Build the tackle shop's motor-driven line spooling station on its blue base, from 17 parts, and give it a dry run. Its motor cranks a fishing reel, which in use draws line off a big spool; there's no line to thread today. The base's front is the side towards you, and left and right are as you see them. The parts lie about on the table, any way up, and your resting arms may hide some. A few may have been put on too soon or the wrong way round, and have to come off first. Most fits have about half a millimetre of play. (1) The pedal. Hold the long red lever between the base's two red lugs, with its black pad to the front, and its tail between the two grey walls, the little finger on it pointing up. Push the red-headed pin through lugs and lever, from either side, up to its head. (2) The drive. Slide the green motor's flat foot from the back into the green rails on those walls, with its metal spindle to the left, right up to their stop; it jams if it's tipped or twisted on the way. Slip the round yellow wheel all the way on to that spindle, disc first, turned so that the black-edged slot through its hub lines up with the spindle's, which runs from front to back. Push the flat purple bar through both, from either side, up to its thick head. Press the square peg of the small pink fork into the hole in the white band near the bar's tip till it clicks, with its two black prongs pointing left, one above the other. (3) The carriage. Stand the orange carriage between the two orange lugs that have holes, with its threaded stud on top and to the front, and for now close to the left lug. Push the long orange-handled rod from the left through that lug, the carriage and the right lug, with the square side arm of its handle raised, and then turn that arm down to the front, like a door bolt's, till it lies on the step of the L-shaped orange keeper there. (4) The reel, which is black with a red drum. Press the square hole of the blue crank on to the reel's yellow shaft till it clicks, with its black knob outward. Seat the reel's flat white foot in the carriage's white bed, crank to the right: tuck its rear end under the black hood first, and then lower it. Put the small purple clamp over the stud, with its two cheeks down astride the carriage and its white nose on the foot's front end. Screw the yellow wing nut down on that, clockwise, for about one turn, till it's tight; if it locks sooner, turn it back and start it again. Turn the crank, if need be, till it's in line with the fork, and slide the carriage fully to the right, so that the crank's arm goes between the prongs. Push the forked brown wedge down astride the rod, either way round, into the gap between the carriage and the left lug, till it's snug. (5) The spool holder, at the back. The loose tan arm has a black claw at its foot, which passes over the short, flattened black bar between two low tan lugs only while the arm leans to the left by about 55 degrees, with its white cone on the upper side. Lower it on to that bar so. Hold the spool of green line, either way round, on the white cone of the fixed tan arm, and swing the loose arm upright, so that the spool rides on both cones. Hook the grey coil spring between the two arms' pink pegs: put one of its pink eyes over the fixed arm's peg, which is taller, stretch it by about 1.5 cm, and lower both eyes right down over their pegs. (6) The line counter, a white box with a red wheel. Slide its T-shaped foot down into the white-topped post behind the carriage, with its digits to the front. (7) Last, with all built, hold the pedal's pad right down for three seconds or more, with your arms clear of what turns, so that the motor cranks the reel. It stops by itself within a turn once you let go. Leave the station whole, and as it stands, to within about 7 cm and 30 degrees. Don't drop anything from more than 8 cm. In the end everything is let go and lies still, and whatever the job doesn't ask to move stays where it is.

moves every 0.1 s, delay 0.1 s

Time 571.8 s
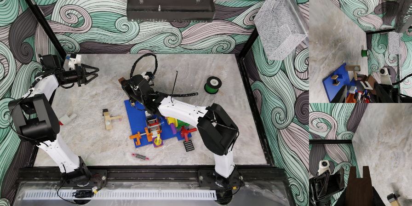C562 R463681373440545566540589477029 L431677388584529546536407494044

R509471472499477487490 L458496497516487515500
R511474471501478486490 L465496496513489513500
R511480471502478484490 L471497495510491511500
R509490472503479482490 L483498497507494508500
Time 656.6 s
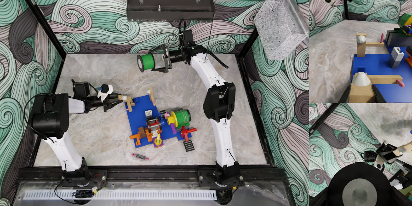C562 R492670398403526495522569431083 L458705369594521528529499404030

R485501473480493501490 L498510499496498502490
R489511477480497497490 L498510499496498502490
R492517480480499493490 L499511499496498502490
R494521481481501491490 L499511499496498502490
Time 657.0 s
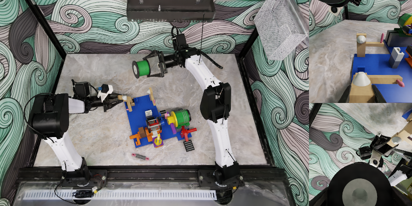C562 R487675392405528487526551418083 L458705369594521528529499404030

R495522481481502490490 L499511499496498502490
R496522479481502489490 L498511499496498502490
R497521478482502489490 L498511499496498502490
R497519478483502489490 L498510499496498502490
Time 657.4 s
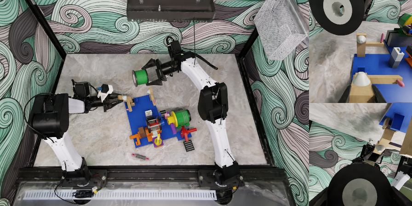C562 R486688386410541484529526408083 L458705369594521528529499404030

R498519477483502490490 L499510499496498502490
R499514479486501492490 L499510499496498502490
R499510481488501494490 L499511499496498502490
R499505485491500497490 L498511499496498502490
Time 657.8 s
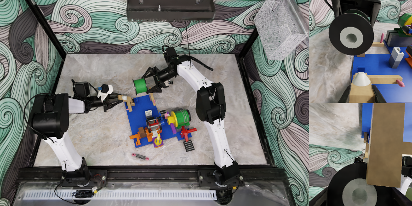C562 R486697381416550480528509405083 L458705369594521528529499404030

R498502487493500498490 L498510499496498502490
R497499490495499501490 L498511499496498502490
R497499491496499503490 L499511499496498502490
R497500494498498504490 L499510499496498502490
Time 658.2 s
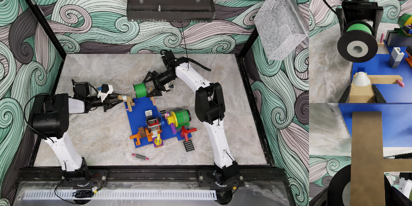C562 R486702378419555478527501404083 L458705369594521528529499404030

R497499497499498505490 L499510499496498502490
R496495500501498506490 L498511499496498502490
R496494500501498507490 L498511499496498502490
R497494499501498507490 L498510499496498502490
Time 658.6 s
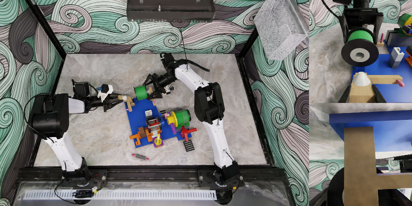C562 R487705378420556477527498404083 L458705369594521528529499404030

R498497498500499506490 L499510499496498502490
R499499498500499506490 L499510499496498502490
R500498498500499504490 L499511499496498502490
R501497498 L498511499496498502490
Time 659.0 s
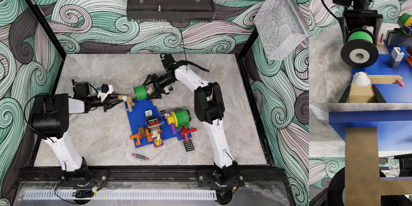C562 R486706378418552476527499404083 L458705369594521528529499404030

R501497498 L498510499496498502490
R501497498 L499510499496498502490
R501497498 L499510499496498502490
R501497498 L499510499496498502490
R501497498 L498511499496498502490
R502496499 L498511499496498502490
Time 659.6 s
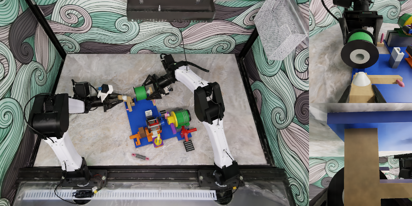C562 R486707377418552476528499404083 L458705369594521528529499404030

R500491500 L498510499496498502490
R500491500 L499510499496498502490
R500491500 L499511499496498502490
R499491500 L499510499496498502490
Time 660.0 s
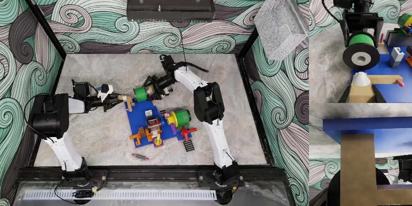C562 R486708377419553476528499404083 L458705369594521528529499404030

R499491500 L498510499496498502490
R500491500 L498511499496498502490
R499492500 L498511499496498502490
R499492501 L499510499496498502490
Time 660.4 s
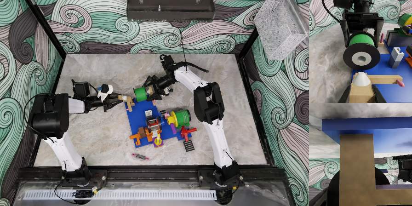C562 R486708376419553475528498404083 L458705369594521528529499404030

R499492502 L499510499496498502490
R499492502 L499511499496498502490
R498492503 L498511499496498502490
R498492503 L498510499496498502490
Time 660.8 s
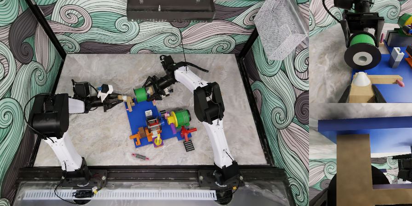C562 R486708376419553475528497404083 L458705369594521528529499404030

R498493503 L499510499496498502490
R499494502 L499510499496498502490
R499495501 L498511499496498502490
R499496501 L498510499496498502490
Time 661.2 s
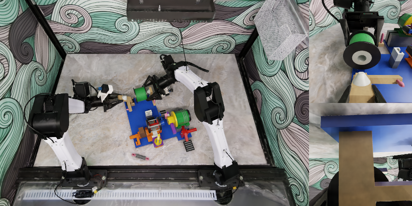C562 R486707376419553475528498404083 L458705369594521528529499404030

R499496501 L498510499496498502490
R499498501 L499511499496498502490
L499510499496498502490
L499511499496498502490
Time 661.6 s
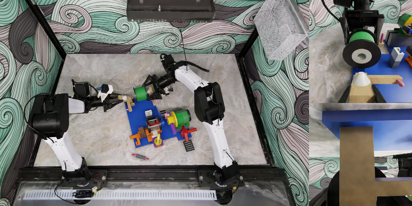C562 R486706377418552475528499404083 L458705369594521528529499404030

L498510499496498502490
L498510499496498502490
L498511499496498502490
R500502501499499501490 L499511499496498502490
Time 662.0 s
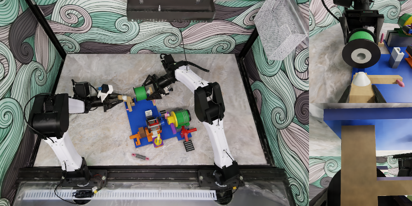C562 R486706377418552476528500404083 L458705369594521528529499404030

R501503501 L499510499496498502490
R501503501 L499511499496498502490
R503509499 L498511499496498502490
R503512497496500499490 L498510499496498502490
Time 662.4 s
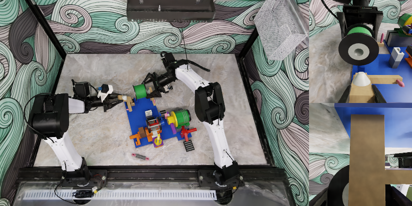C562 R486703378417550477529503404083 L458705369594521528529499404030

R503513496496500499490 L498510499496498502490
R504514496496499498490 L499510499496498502490
R504514496496499498490 L499510499496498502490
R505514496496499498490 L499511499496498502490
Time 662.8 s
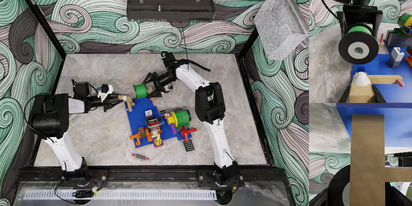C562 R486703378417550477529503404083 L458705369594521528529499404030

R505514497496500498490 L498510499496498502490
R506514497496500498490 L498510499496498502490
R506514497496500498490 L499511499496498502490
R507514497496500498490 L499510499496498502490
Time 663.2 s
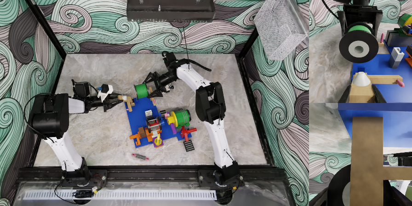C562 R487702379417550477529504404083 L458705369594521528529499404030

R509514497496500498490 L498510499496498502490
R509514498495500497490 L498510499496498502490
R509515498495501497490 L498511499496498502490
R509515499495501497490 L499511499496498502490
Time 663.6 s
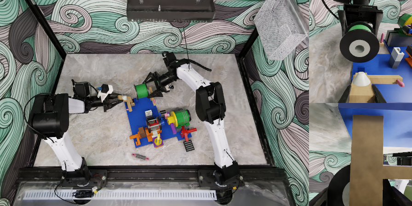C562 R487702378416549476530505405083 L458705369594521528529499404030

R509516499495501496490 L499510499496498502490
R509516499495502496490 L499510499496498502490
R509516500495502496490 L498510499496498502490
R508516500495502496490 L499510499496498502490
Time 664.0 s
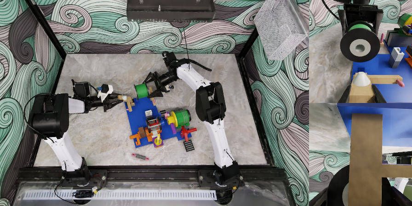C562 R487702378416549476530505405083 L458705369594521528529499404030

R508516500495502496490 L498510499496498502490
R500500500500500500490 L498510499496498502490
L499510499496498502490
L499510499496498502490
L499510499496498502490
L498510499496498502490
L499510499496498502490
R497500499 L499510499496498502490
R495500498 L499510499496498502490
R494500498 L498510499496498502490
R492500497 L499510499496498502490
R490500496 L498510499496498502490
R490501496 L498510499496498502490
R490500496 L498510499496498502490
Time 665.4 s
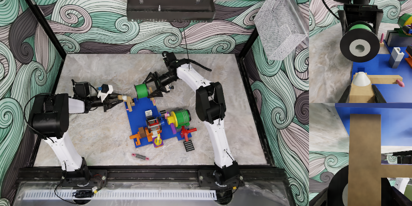C562 R487702378416549476529503404083 L458705369594521528529499404030

R491498496502498501490 L499510499496498502490
R490498496503498501490 L499510499496498502490
R490498496503498501490 L499510499496498502490
R491498496502498501490 L498510499496498502490
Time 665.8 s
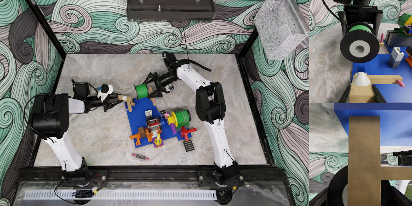C562 R487703378416549476529503404083 L458705369594521528529499404030

R493497497 L498510499496498502490
R494497497 L498510499496498502490
R496497498 L499510499496498502490
R498497500 L499510499496498502490
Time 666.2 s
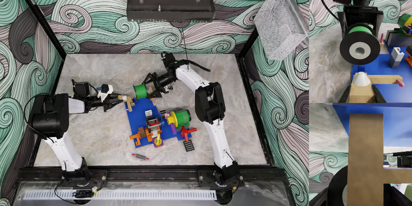C562 R485703377416549475530504405083 L458705369594521528529499404030

R500497501 L499510499496498502490
R501497502 L499510499496498502490
R501497502 L499510499496498502490
R500497501 L498510499496498502490
R500497501 L498510499496498502490
R500498501 L499510499496498502490
R500498501 L499510499496498502490
R500498501 L498510499496498502490
R500498501 L498510499496498502490
R500498501 L498510499496498502490
R500498501 L499510499496498502490
L499510499496498502490
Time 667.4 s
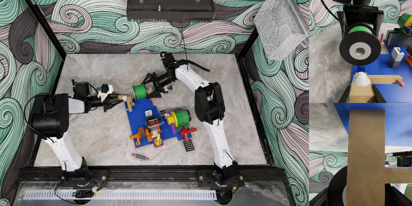C562 R485702377416549476530504405083 L458705369594521528529499404030

L499510499496498502490
L498510499496498502490
L498510499496498502490
R501503500501501499490 L499510499496498502490
R501506502 L499510499496498502490
R503509502502502499490 L498510499496498502490
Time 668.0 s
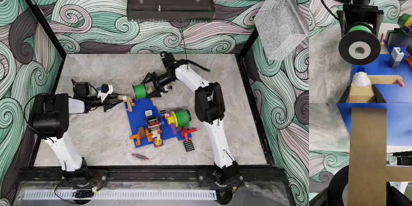C562 R485702378416549476530505405083 L458705369594521528529499404030

R504512501 L498510499496498502490
R504512500 L498510499496498502490
R504510500501501498490 L499510499496498502490
R504509499501501497490 L499510499496498502490
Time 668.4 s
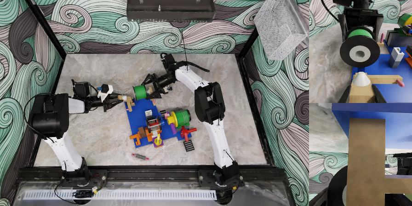C562 R485704378416549476530505405083 L458705369594521528529499404030

R505510498500502497490 L499510499496498502490
R505509498500502497490 L499510499496498502490
R504506499 L498510499496498502490
R503501501 L498510499496498502490
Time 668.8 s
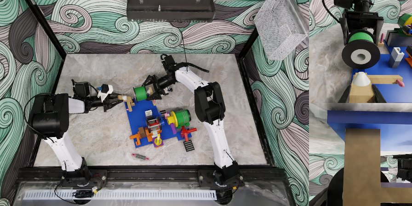C562 R486707377416550476529503404083 L458705369594521528529499404030

R503500501 L499510499496498502490
R503501500 L499510499496498502490
R503501500 L499510499496498502490
R502502500 L498510499496498502490
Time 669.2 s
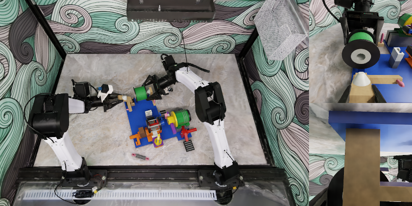C562 R486706377417550477529504404083 L458705369594521528529499404030

R501502501 L498510499496498502490
L499510499496498502490
L499510499496498502490
L499510499496498502490
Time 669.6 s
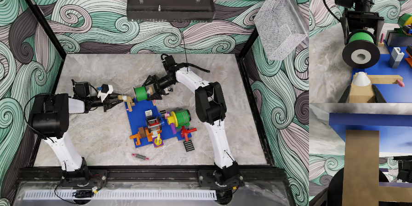C562 R486706377417551478528505404083 L458705369594521528529499404030

R502500501 L498510499496498502490
R503501500500499499490 L499510499496498502490
R504501501 L499510499496498502490
R504501501 L499510499496498502490
R505500502 L498510499496498502490
R506501502 L498510499496498502490
R507501502 L499510499496498502490
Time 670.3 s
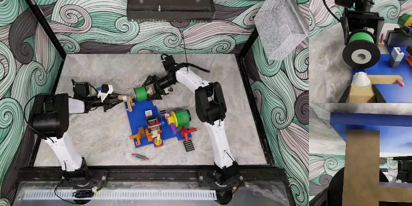C562 R486706377417551478529506404083 L458705369594521528529499404030

R500500500500500500490 L499510499496498502490
R500500500 L499510499496498502490
L498510499496498502490
L498510499496498502490
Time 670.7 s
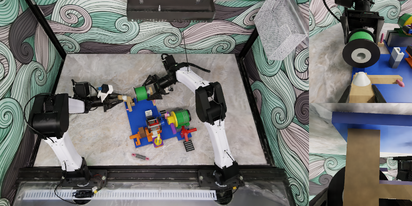C562 R486706377417551478529506405083 L458705369594521528529499404030

L498510499496498502490
R501501499 L499510499496498502490
R502502500 L499510499496498502490
R503502499 L499510499496498502490
R504502500 L499510499496498502490
R505502500 L498510499496498502490
R505502500 L498510499496498502490
R507502500499500499490 L498510499496498502490
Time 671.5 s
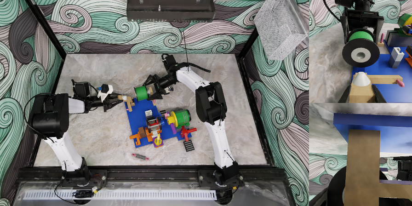C562 R487706377417551478529506404083 L458705369594521528529499404030

R508502500 L499510499496498502490
R509502500499500498490 L499510499496498502490
R510502502 L499510499496498502490
R510503502500501497490 L499510499496498502490
